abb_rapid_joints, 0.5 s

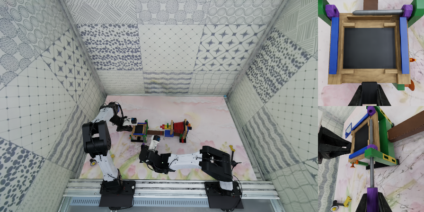R joints 75 114 68 8 35 78, 215 165 96, 70 48 -52, -2 -72 -69, 14. L joints 9 110 81 -65 29 101, 348 276 82, -1 -51 -86, -100 2 0, 20. Camera -95 65 906, 62 1 -78, 1 -100 0
T_ROB_R: MoveAbsJ [75.5,114.5,68.0,7.8,35.2,78.4], vmax, fine, tool0;
T_ROB_R: g_MoveTo 14.5;
T_ROB_L: MoveAbsJ [9.1,109.9,80.9,-64.8,28.8,101.1], vmax, fine, tool0;
T_ROB_L: g_MoveTo 19.8;

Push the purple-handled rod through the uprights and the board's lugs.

T_ROB_R: MoveAbsJ [74.2,115.9,68.4,10.3,35.3,78.2], vmax, fine, tool0;
T_ROB_R: g_MoveTo 0.0;
T_ROB_L: MoveAbsJ [8.9,109.8,80.6,-64.6,29.0,101.3], vmax, fine, tool0;
T_ROB_L: g_MoveTo 0.1;
